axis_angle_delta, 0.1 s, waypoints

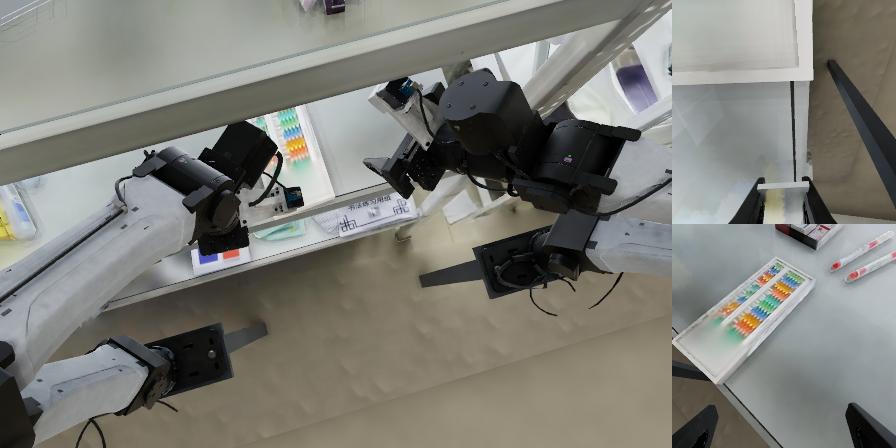R 217 -107 116, 55 50 -67, 67 -75 -1, 94. L 187 157 34, 13 14 -98, -99 5 -13, 27. Camera 23 27 685, 17 -5 -98, -28 -96 0

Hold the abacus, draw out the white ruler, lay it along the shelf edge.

right position: 0.5 0.4 1.0; rotation: 0.57 -0.79 -0.21 1.8; gripper: 9.5
left position: 1.4 0.0 -0.4; rotation: 0.18 -0.43 0.88 3.3; gripper: 0.0
